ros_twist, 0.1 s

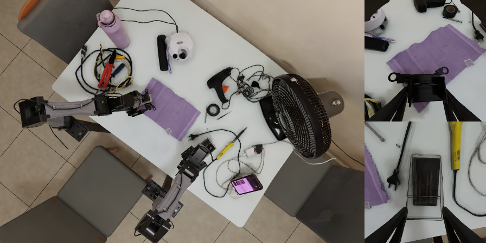R 272 -309 68, 24 -6 -97, -24 -97 0, 69. L 320 51 87, 52 -38 -77, -60 -80 -1, 66. Camera 296 -205 1320, 6 4 -100, 62 -79 0

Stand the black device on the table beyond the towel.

right_twist: {linear: {x: 0.086, y: -0.012, z: 0.038}, angular: {x: 0.03, y: -0.04, z: -0.03}}
right_gripper: {position: 0.064}
left_twist: {linear: {x: 0.198, y: -0.077, z: -0.013}, angular: {x: 0.02, y: 0.05, z: 0.08}}
left_gripper: {position: 0.061}
